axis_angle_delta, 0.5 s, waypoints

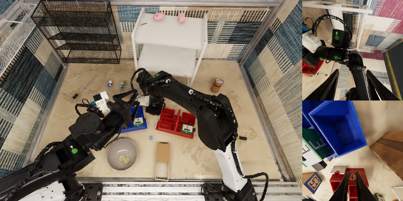R 344 -7 62, 1 6 -100, 97 -26 -1, 19. L 273 60 302, 82 -57 -6, 10 3 99, 60. Camera -2 0 744, 52 1 -86, 0 -100 -1

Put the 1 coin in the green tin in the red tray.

right position: 0.4 0.4 1.5; rotation: 0.71 -0.70 0.00 1.5; gripper: 1.4
left position: 0.0 0.0 0.0; rotation: -0.49 -0.87 0.11 0.1; gripper: 5.9
